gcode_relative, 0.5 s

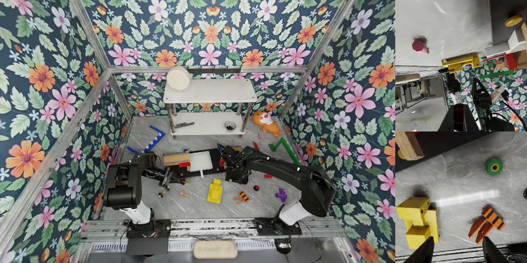R 196 -112 102, 0 1 -100, -21 -98 -1, 57. L 202 171 96, -12 -86 -50, 93 -27 23, 13. Camera -125 84 908, 63 -1 -78, -2 -100 0

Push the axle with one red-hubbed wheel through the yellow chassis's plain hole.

T1 G91 G1 X-19.1 Y54.5 Z-7.3 A0.1 B-0.1 C-2.0 S58.2
T2 G91 G1 X0.0 Y0.0 Z0.0 A0.0 B0.0 C0.0 S0.0
